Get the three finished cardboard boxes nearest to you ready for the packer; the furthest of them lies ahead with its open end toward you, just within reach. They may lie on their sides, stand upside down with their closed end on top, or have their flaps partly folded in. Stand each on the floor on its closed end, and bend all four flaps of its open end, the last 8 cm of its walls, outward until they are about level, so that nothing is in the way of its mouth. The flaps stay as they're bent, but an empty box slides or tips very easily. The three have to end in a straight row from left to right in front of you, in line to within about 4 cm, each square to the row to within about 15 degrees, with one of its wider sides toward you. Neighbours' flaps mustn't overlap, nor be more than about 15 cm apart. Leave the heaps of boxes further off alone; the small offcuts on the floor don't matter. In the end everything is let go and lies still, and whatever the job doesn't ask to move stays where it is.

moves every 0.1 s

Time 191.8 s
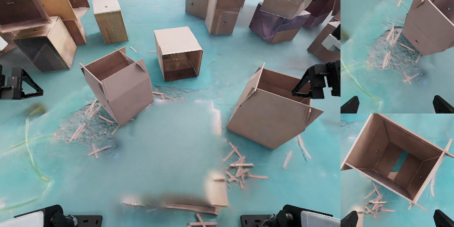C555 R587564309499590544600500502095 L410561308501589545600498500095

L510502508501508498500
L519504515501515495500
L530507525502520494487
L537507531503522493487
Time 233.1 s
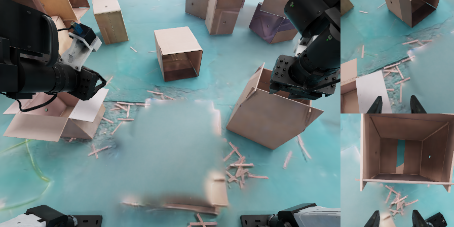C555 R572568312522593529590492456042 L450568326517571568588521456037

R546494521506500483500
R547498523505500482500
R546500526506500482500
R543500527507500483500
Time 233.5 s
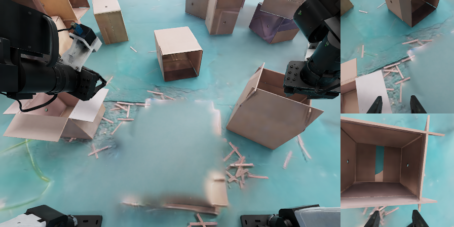C555 R586572313537590523587475458042 L450568326517571568588521456037

R532496526509500487500
R527493527511500488500
R524493526511500489500
R524495525511501490500
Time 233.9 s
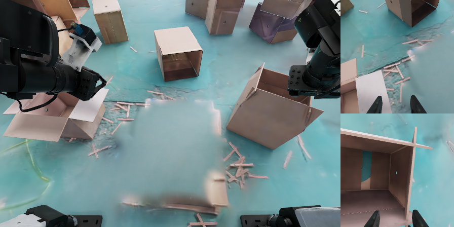C555 R593575315545587521585465460042 L450568326517571568588521456037

R522494524511501491500
R519493524511501492500
R517492523512501492500
R516492522512502493500
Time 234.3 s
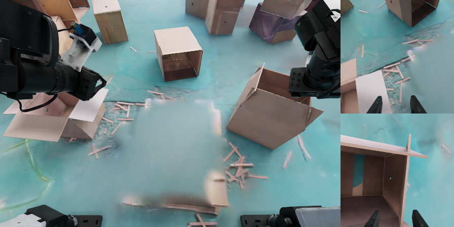C555 R597577317550584520583460461042 L450568326517571568588521456037

R516492521511502493500
R516490521512502493500
R515491521511502494500
R512490520512502495500
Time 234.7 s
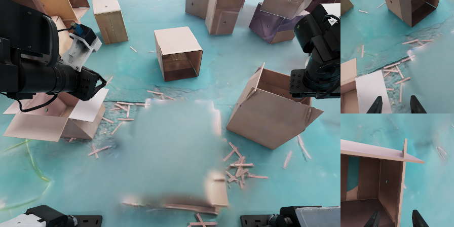C555 R600578318553582520582457462042 L450568326517571568588521456037

R509489519512502496500
R507488518512502496500
R507488517512502497500
R507488517512502497500
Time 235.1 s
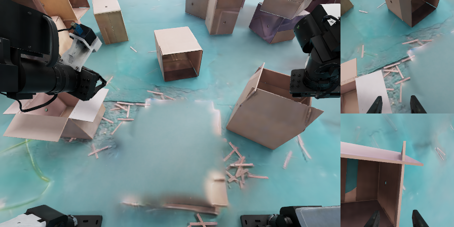C555 R600577318554582520581456461042 L450568326517571568588521456037

R506488517512502497500
R505489516511501498500
R504491513510501498500
R503492510508501499500
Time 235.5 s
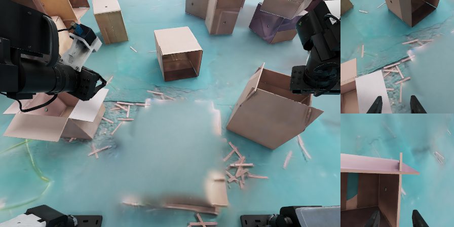C555 R601576321556579524580457458042 L450568326517571568588521456037

R501494506506500500500
R500494503504500500500
R500496500
R499497499
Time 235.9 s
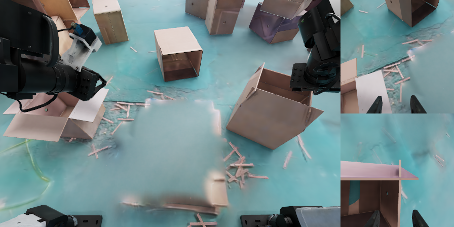C555 R602575323556578528579458456042 L450568326517571568588521456037

R499499498
hold
hold
hold
R508512503
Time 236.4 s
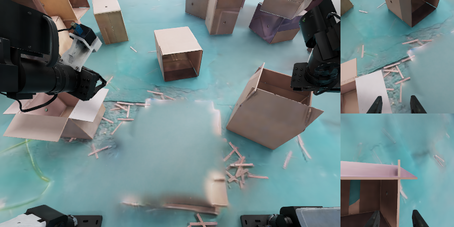C555 R602575322556578528579459456042 L450568326517571568588521456037

R517524508
R519525510
R517523514501499501491
R513520518503498502491
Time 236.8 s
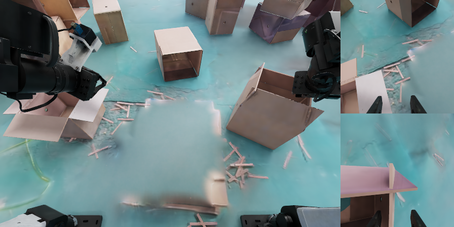C555 R608582323558578525578456455036 L450568326517571568588521456037

R507516516502498502463
R502512513501498502467
R498508511501497502487
R498508509
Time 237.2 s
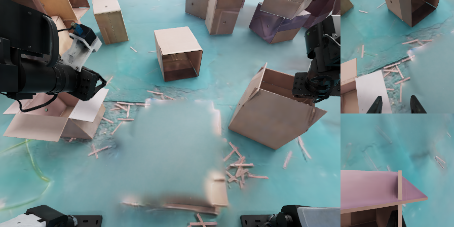C555 R610584324558577527578457455003 L450568326517571568588521456037

R498508508
R498507508
R498507507
R498506507
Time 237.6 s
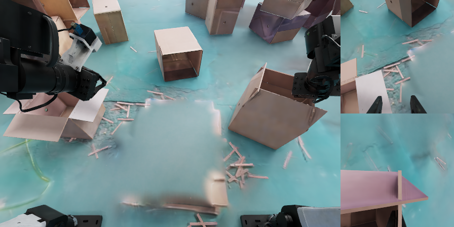C555 R610584325557577527579457457003 L450568326517571568588521456037

R498489506
R498473506
R499456505
R499446499
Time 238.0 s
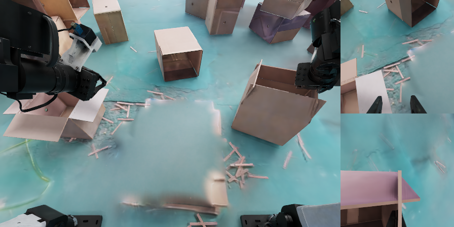C555 R610576329556577530580459456003 L450568326517571568588521456037

R499445492
R499450488496502501498
R499471487494502501498
R498489486493502501498
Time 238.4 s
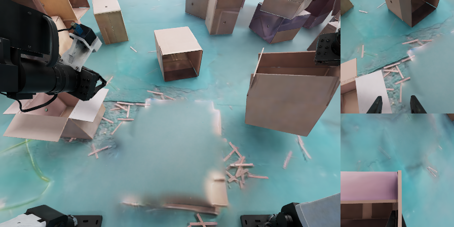C555 R610560330556576532580460455003 L450568326517571568588521456037

R498502485493501501498
R499502489495501501498
R499498493
R500497494
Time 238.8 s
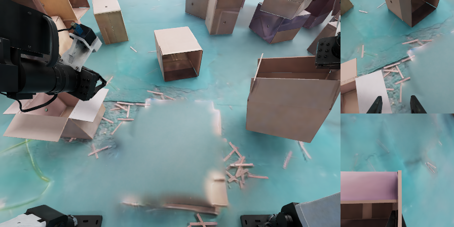C555 R609562327555578528580459457003 L450568326517571568588521456037

R500497496
R500497498
R500498499
hold
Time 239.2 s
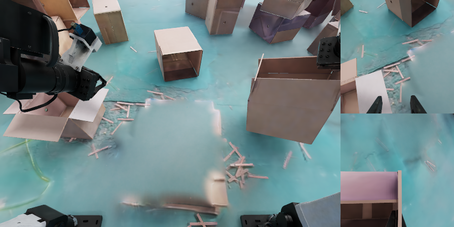C555 R609561326555579527580459457003 L450568326517571568588521456037

hold
hold
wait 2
R487492500503500503498
R474485499505499507498
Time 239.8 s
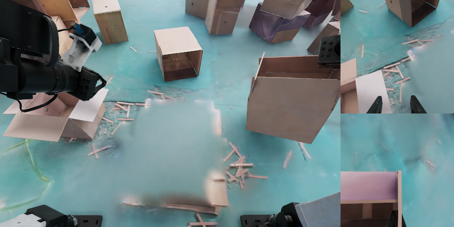C555 R609559327555579528580460455003 L450568326517571568588521456037

R464481498506498511498
R455488497506497514498
R452499494504498516498
R452506493503498516498
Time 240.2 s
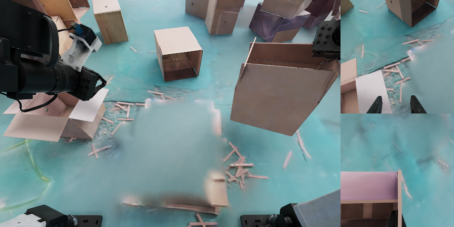C555 R596554327545582536585473455003 L450568326517571568588521456037

R450505493505498516498
R450501493507499517498
R452499491508499516498
R452497490509499517498
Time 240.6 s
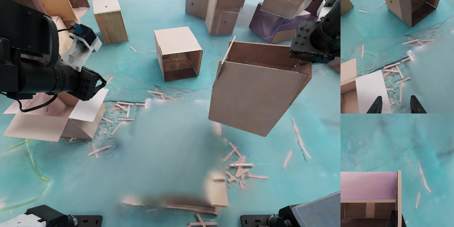C555 R581556326532586541589488456003 L450568326517571568588521456037

R452498491509499517498
R453497494510499517498
R452499497510499517498
R451501498511499518498
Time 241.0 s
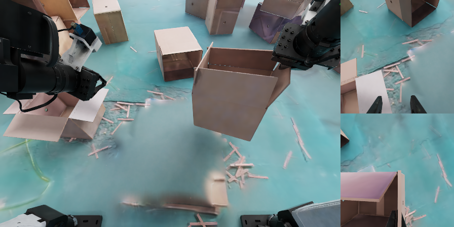C555 R567556323519587546590503457003 L450568326517571568588521456037

R452502498511499518498
R452503499512500518498
R452503501513500518498
R451504502513500518498
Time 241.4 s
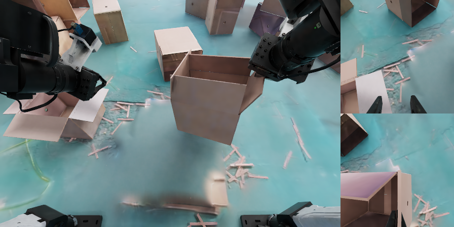C555 R553561321506585552590518459003 L450568326517571568588521456037

R465511504511500515498
R479516505509500511498
R501519501507501508498
R514518496507500506498
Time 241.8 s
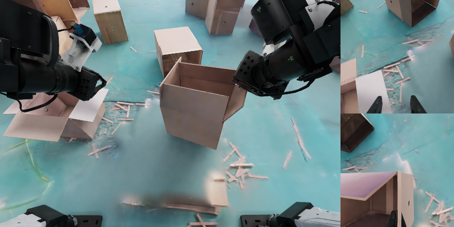C555 R548570319501585553588525459003 L450568326517571568588521456037

R522517492507500505498
R526516491508498504498
R523517492507496503498
R516514496506495502498
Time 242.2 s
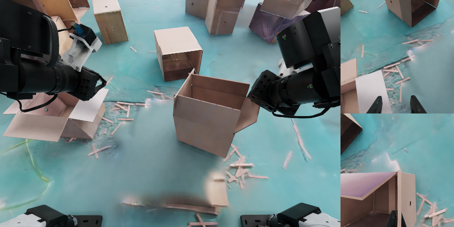C555 R559578315500584555585529456003 L450568326517571568588521456037

R512514497506495502498
R514518497505495501498
R512518497504496500498
R508514500504496500498
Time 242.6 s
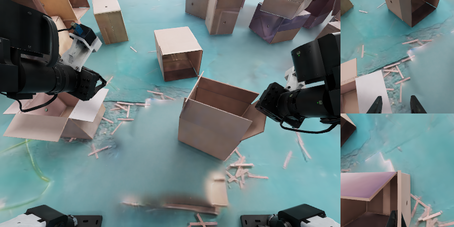C555 R564583312498583556585530457003 L450568326517571568588521456037

R501506503505496500528
R499503504504496500528
R499503504503496499519
R499502502502497499500
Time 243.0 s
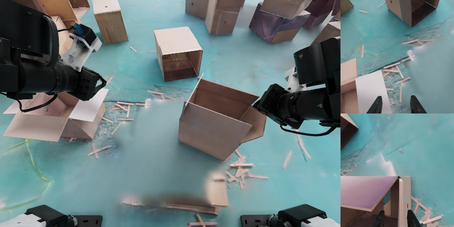C555 R564584313498582558585532459030 L450568326517571568588521456037

R499503501502497500500
R499503500501497500500
R499501499501497500511
R499497498501498500511
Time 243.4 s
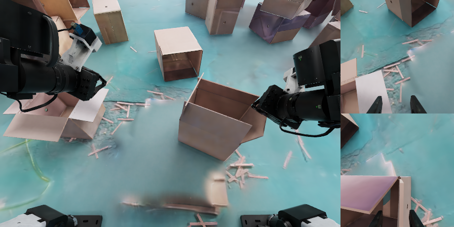C555 R564585313497581558586532461037 L450568326517571568588521456037

R499493495501499500511 L514497504
R500491493501500500506 L528493508
R500489491 L537491512
R501478483 L539493513
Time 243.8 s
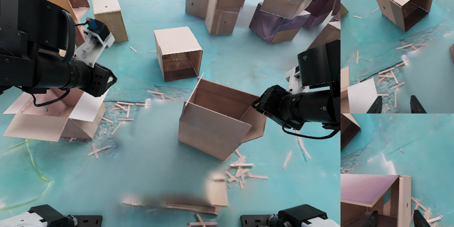C555 R564583312496581559586532461045 L459566328520571568586520453037

R501468476 L536497511499496500500
R502461472 L535499509499495501500
R503470470498495498500 L537499508499495501500
R505484470496491496500 L537500507500495501500
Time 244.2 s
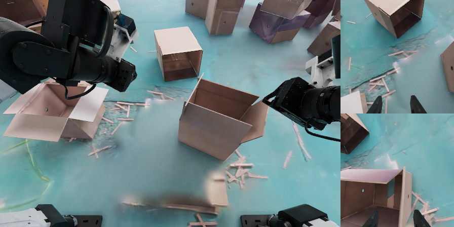C555 R565572306494578562587534465045 L473565330520571567586521453037

R505495471494487495500 L535501507500495500500
R504498476494484495490 L536503505499495501500
R501495481495482496490 L537502505499495501500
R498493485497481496494 L537503504499495501500
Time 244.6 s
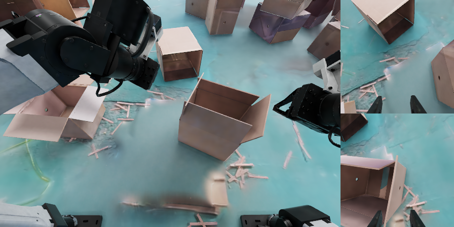C555 R567571300491581558592528474036 L488565332520571568586520453037

R493493489497480496481 L537505502499495501500
R490495491497479496481 L536506501499495502500
R489495494497480496490 L536506501500495502500
R487497497496481496489 L536508500500495502500
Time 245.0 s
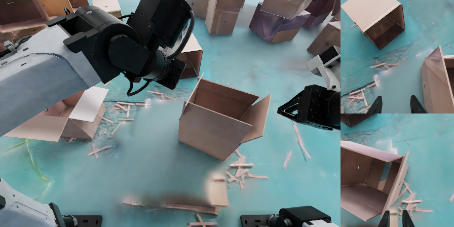C555 R566569299484583554597524491015 L502566332521571568586520453037

R485498499496481496489 L536511499499495502500
R483498500497481497495 L534512499499495502500
R480499501497481497496 L533516500499496503500
R478499501497482497500 L529520500499496503500
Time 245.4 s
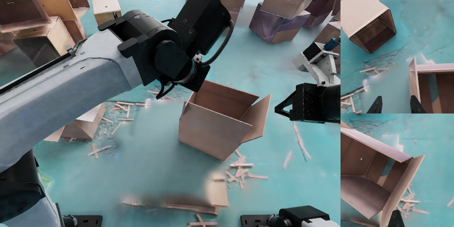C555 R562569300479585549598520507000 L515568331521570568586519453037

R479499502497484498500 L524520501499496503500
R482499501498487498500 L519519501499496503500
R487499500498490499500 L512513502500496503500
R486499500498490499500 L505509502500496503500
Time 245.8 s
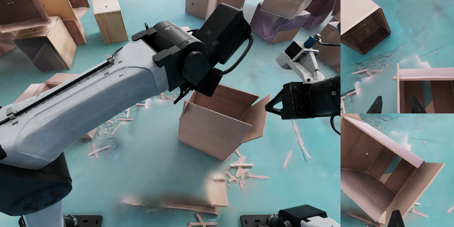C555 R558569302476586546597517518000 L522572331520571568587519454037

R486499502498491499500 L499506501500497503500
R484500502498490499500 L497506501500497503500
R486500502498491500500 L498506501500497503500
R487499502498492500500 L498506501500497503500
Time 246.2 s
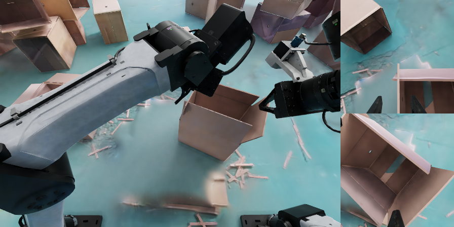C555 R555570303474587543595516525000 L522572331519571568587520455037

R487499502499493500500 L499506501500498503500
R486499502499492500500 L499506501
R488499501499493500500 L500504500
R491498501499495501500
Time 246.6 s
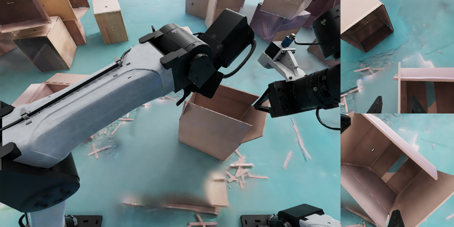C555 R553571304473588540594515530000 L522574332516572568587522457037

R492497500499496501500
R493496500500497501500
R493496499
R494497499
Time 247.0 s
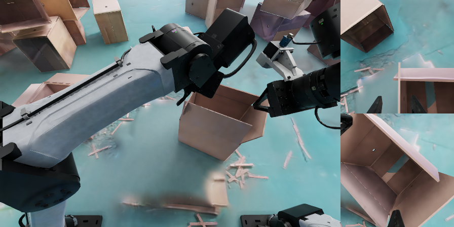C555 R552571304473587540594515532000 L522573332516571568587522457037

R494497499
R496497499
R497499499
R499500498
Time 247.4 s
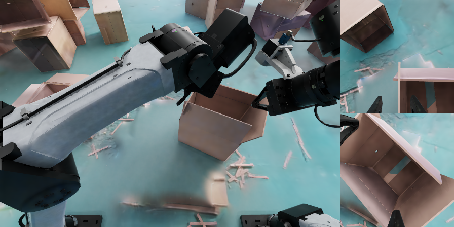C555 R551570304472587540593515533000 L522573332516571568587522457037

R499501498
R500501498
hold
hold
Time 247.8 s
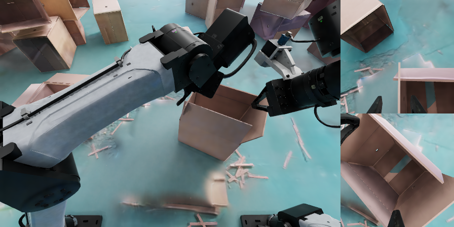C555 R551570304471587539593516533000 L522573332516571568587522457037

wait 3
L499514503496502502500
L499528506491503504500
L497537506489502505495
L495539505488501506495
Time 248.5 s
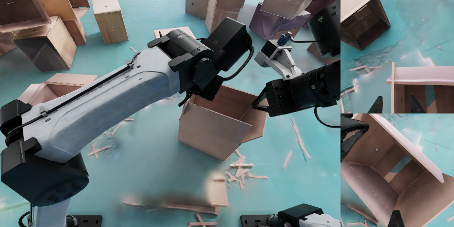C555 R551570304471587539593516533000 L523580333515576564586522454034

R500515501 L492526502491501504464
R500530501 L494513499494501502467
R500533500 L495504498496501501488
R513522495 L492503501494501496500
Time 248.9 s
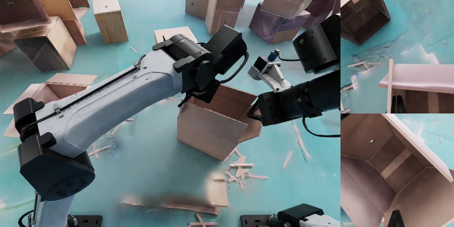C555 R551579302472589535593516533000 L522584333513578561586522454004

R525508492505500502500 L491504501491502491500
R532504488505500501500 L491505500490502488500
R533513484503499500500 L488506502489501485497
R530524481500497499500 L487507502488500484497
